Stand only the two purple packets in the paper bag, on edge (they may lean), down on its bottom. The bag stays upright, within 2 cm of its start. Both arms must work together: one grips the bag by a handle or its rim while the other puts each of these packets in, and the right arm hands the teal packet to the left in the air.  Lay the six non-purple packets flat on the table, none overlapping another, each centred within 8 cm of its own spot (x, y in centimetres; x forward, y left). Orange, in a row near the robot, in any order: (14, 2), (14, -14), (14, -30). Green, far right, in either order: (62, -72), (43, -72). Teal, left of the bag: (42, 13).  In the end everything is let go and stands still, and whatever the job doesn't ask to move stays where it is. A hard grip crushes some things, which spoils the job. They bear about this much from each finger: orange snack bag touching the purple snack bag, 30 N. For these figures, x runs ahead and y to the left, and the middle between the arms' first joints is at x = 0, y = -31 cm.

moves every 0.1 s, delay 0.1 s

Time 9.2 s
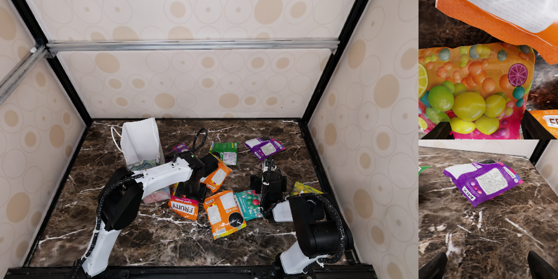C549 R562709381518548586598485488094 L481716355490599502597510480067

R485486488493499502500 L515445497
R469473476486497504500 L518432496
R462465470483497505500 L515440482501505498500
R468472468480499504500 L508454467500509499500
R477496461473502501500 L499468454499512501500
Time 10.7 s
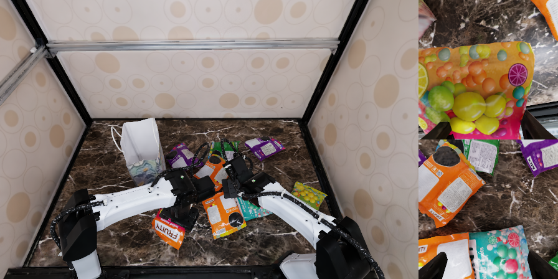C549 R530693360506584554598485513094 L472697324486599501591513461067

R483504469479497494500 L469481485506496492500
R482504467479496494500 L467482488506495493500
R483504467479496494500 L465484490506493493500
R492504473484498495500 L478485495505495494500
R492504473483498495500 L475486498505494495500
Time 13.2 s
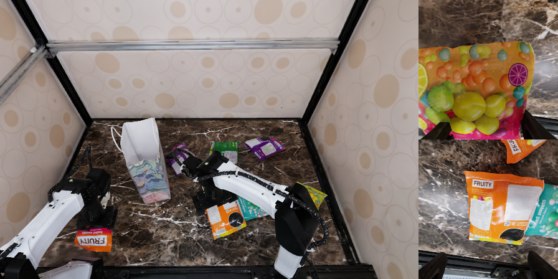C549 R507693338510599503592489538094 L408703321490599493599510507067

L498526516507506500500
L499524516508505500500
L500521519509504500500
L500512518509503500500
L500502517508503500500
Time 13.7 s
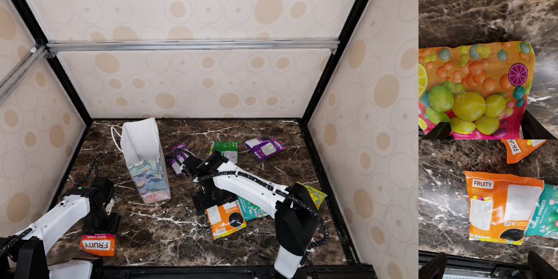C549 R507693338510599503592489538094 L407716321490599493599510504067

L500497516507503500500
L500497516507503500500
L500497516507503500500
L500497515507503500500
L500497515507503500500
L501497514506502499527
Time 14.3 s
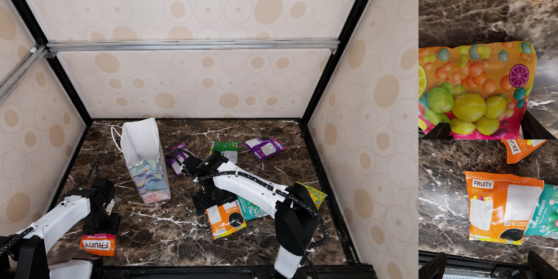C549 R507693338510599503592489538094 L407716322489599494599511504067

L501497513506502499527
L501497511505501499516
L501496506
L501496502
L501496501
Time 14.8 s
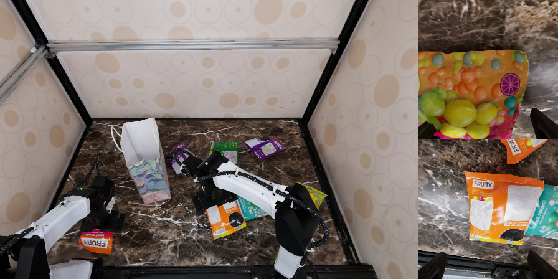C549 R507693338510599503592489538094 L407717325490599498599510503093

L501481501
L502467501
L503457501
L503465497
L502472491495500500500
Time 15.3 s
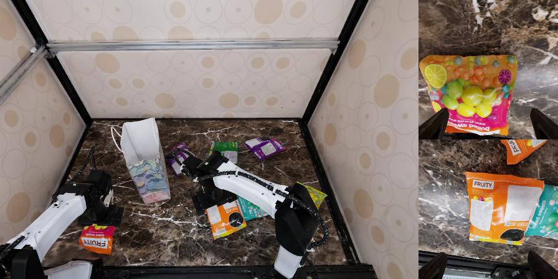C549 R507693338510599504592490538094 L407707328490599504599510503093

L502477488494500500500
L502476491495500500500
L502478492497500500500
L502482493
L503485493
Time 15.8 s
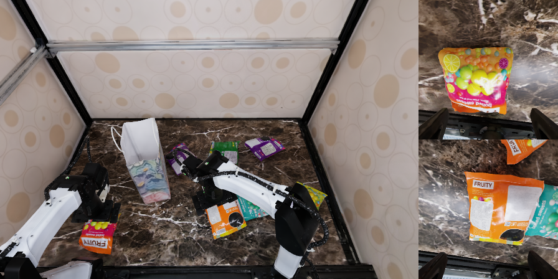C549 R507693338510599504592490538094 L407699327490599501599510503093

L503486495
L503487496
L503487496
L503487496
L503490497
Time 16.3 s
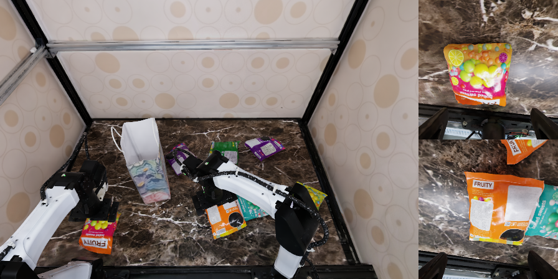C549 R507693338510599504592490538094 L407695326490599500599510502093

L503493497
L503495497
L503496497
L503496498
L502496499
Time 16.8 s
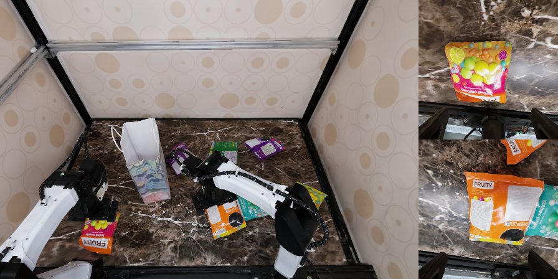C549 R507693338510599504592490538094 L407693326490599500599510502093

L502496499
L501497499
hold
hold
hold
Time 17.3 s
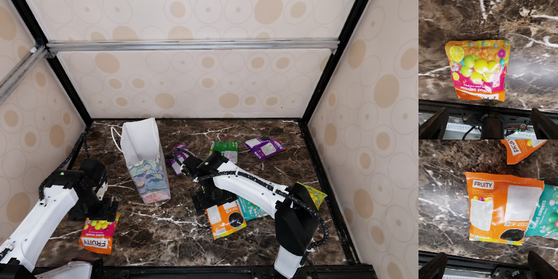C549 R507693338510599504592490538094 L407692326490599500599510503093

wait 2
R502515501500502500500 L498498504505494499495
R504530502500505500500 L496495506509489498495
R506534501500505500500 L496495507510488497500
R506539502500506500500 L494495509512486496494
R504540505501507501500 L493496511513484496495
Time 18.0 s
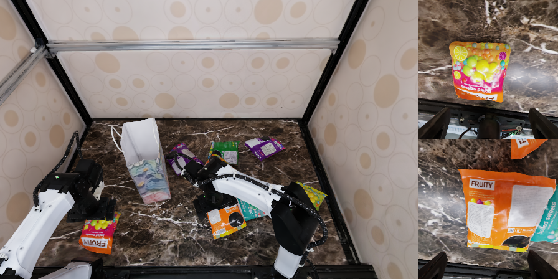C549 R508700337511599503592489537094 L407690326491599506599508511087

R503532506501507501500 L494498509511487497500
R503533506501505501500 L494499510512485496493
R502534506501504502500 L493500510513483494495
R503528504501503501495 L491499512515481492492
R504519502500503501495 L492497513516481491493
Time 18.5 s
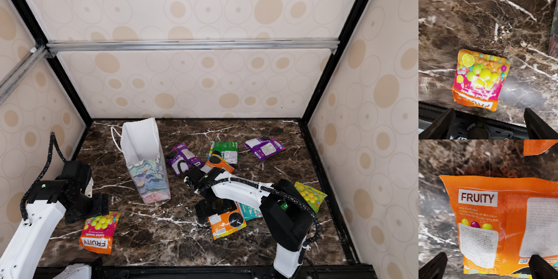C549 R508713338511599503594489533093 L404687329493598521595500530077

R503510502501502501492 L492496515517481491492
R503506501500502501492 L493496516518482490493
R503505500500502500492 L492496517519482489492
R502505500500502501492 L492495518519483489492
R502505500500502501492 L492493520520483488492
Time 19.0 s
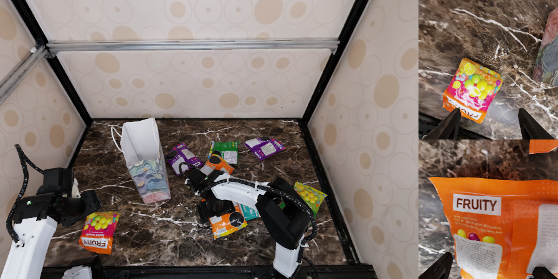C549 R509716338511599503594488532080 L401683332496592540584482551063

R502505499499502501492 L493492521520484488492
R501505499499502501492 L492491521521485488492
R501505499499502501492 L492490522522486488492
R502504499499501501492 L491489522523486487492
R503504499499501501492 L491487523524487487494
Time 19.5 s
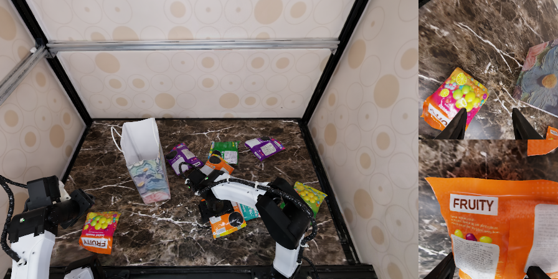C549 R509716339511599504594488532071 L398680335497581559567458561049

R503504499499501500492 L490485523525488487500
R503504499499501500495 L490484523525490487500
R503504499499501500506 L490483522525491488500
R503504499 L492482521523493490500
R503504499 L493482520521495492500
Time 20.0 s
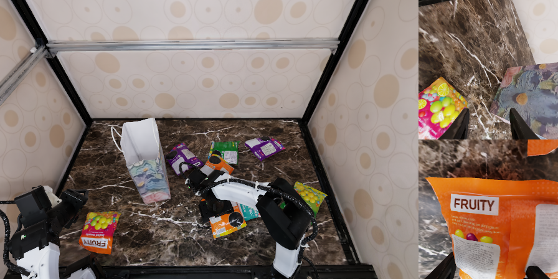C549 R509716339511599504594489532070 L395677339497565576547434558045

R503504499 L493483518520496493500
R503504499 L492484516519496494500
R503504499 L491484515519497494500
R503504499 L492484514517497496500
R503504499 L494486512514499498500
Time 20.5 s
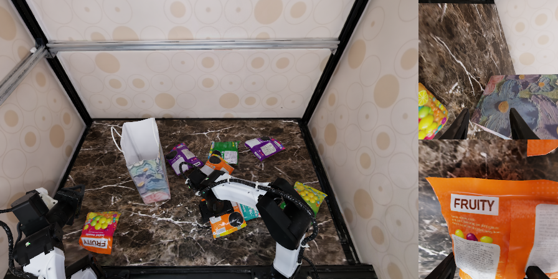C549 R509716339511599504594489531070 L393674343498551586534420549045

R503504499 L496488510511500501500
R503504499 L496490508508501502500
R503504499 L495493506507501503500
R503504499 L495494506506501503500
R503504499 L495495506505501503500
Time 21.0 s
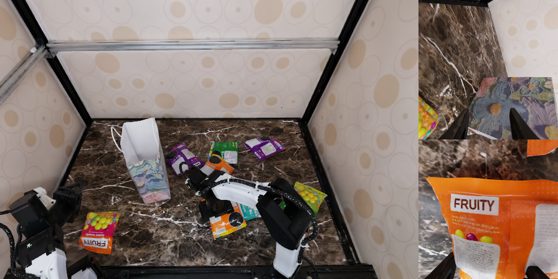C549 R509716339511599504594489531070 L393672344499546589531416544045

R503504499 L496495505505501504500
R503504499 L497495504504501503500
R503504499 L497496503503500503500
R503504499 L499497502
R503504499
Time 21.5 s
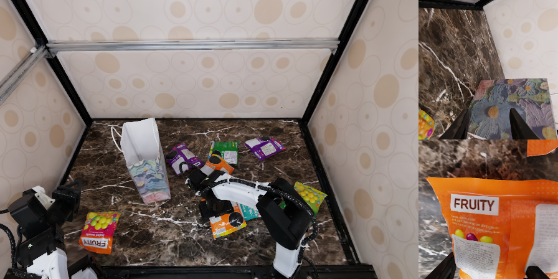C549 R509716339511599504594489531070 L392671345498542591533414540045

R503504499
R503504499
R503504499
R503484498
R502464498
R502445498
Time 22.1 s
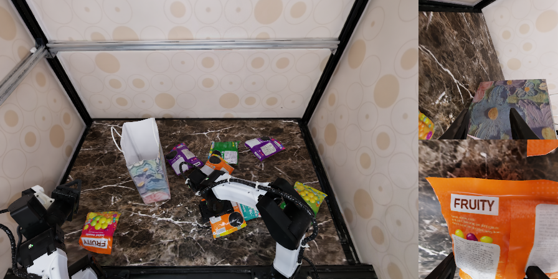C549 R509715339510599503594489531070 L392670345497541591533414539045

R501430499
R491435493501503499500
R483448484500506498500
R485466480498507496500
R480479477497508495500
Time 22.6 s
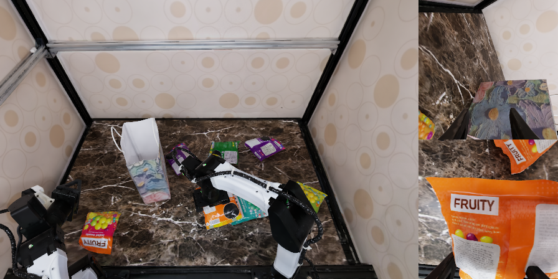C549 R502697340506600505596493527070 L392670345497541591534415540045

R476487478497511495500
R471489479498512496500
R466490479499513497500
R466491479500514498500
R468493481500514497500
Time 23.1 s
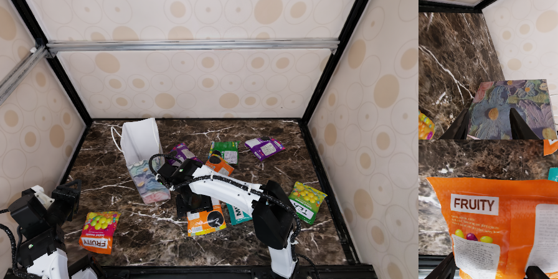C549 R488695333508600501598491517070 L392670345497541591534415540045

R475505483500512497500
R482517486500510497500
R491519490500508497500
R496526494500505499500
R499532496501503499500
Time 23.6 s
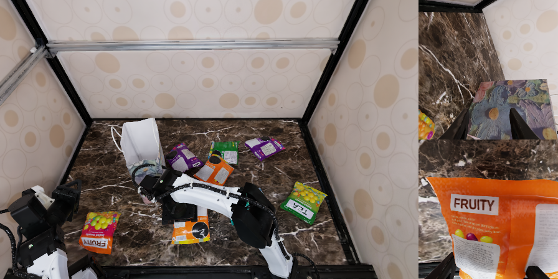C549 R478702328510599499599490505070 L392671345497541591534415540045

R500528497
R498524499
R495521501
R497512500
R498505499
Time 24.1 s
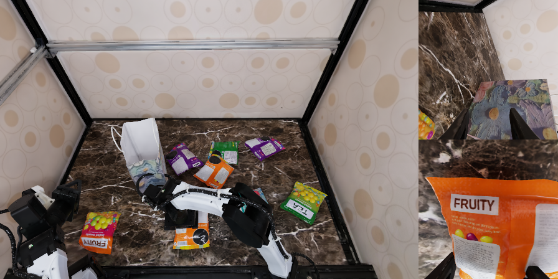C549 R479715327511599499599490502070 L392671345497541591533415540045

R499498499
R500497498
R501497498
R501497498
R500497499
R500498499501499499524
R500498499500499499524
R501498500500499499515
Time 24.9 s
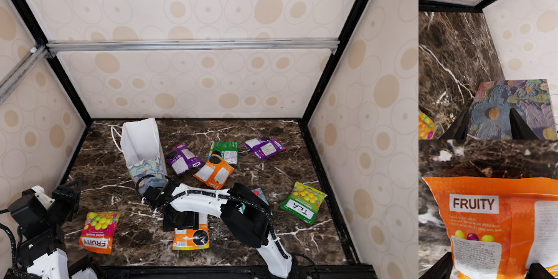C549 R478716327510599500599490503085 L392671345497541591533415540045

R502498501
R502498501
R502498501
R500476501
R499454501
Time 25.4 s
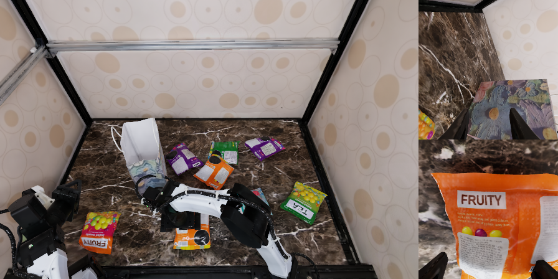C549 R478715327511599500599489503093 L392671345497541591533415540045

R498435501
R503428498
R510450495
R514474493498500496500
R515493492498500495500
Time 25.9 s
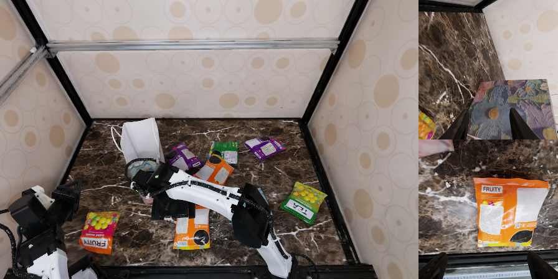C549 R474694329507600501600493503093 L392671345497541591533415540045

R510497494499500497500
R506497496
R505497497
R503497497
R502496498
